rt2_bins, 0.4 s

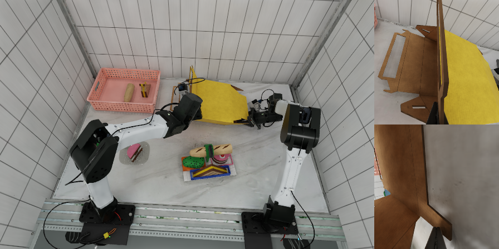R 461 -236 13, 17 79 -58, -5 -59 -81, 0. L 409 3 177, 83 -20 -53, -1 -94 34, 2. Camera -145 0 856, 56 3 -83, 5 -100 1

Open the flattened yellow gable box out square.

0 128 128 128 128 128 128 255 149 122 134 165 130 128 255
